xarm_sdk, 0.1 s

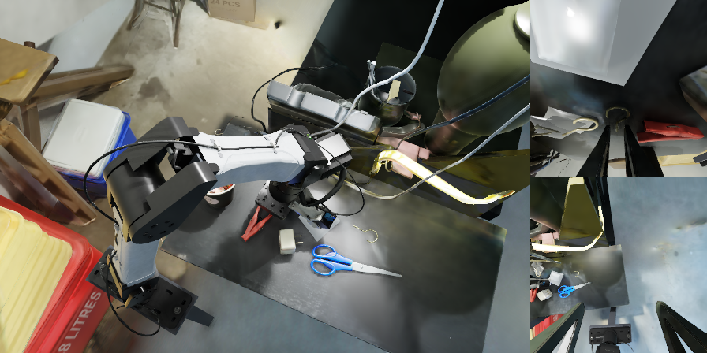R 273 -313 309, 48 -3 -88, -3 -100 1, 92. L 281 117 14, -1 20 -98, -100 4 2, 19. Camera 25 -6 814, 34 19 -92, 48 -88 -1
right.set_servo_cartesian([272.5, -313.1, 308.9, 179.2, -28.6, -1.4])
right.set_gripper_position(850)
left.set_servo_cartesian([281.0, 116.6, 14.0, 179.1, 11.4, -92.7])
left.set_gripper_position(176)

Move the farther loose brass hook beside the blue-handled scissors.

right.set_servo_cartesian([272.5, -313.1, 309.0, 179.2, -28.6, -1.4])
left.set_servo_cartesian([279.9, 107.3, 31.9, 180.3, 9.8, -93.0])
left.set_gripper_position(180)
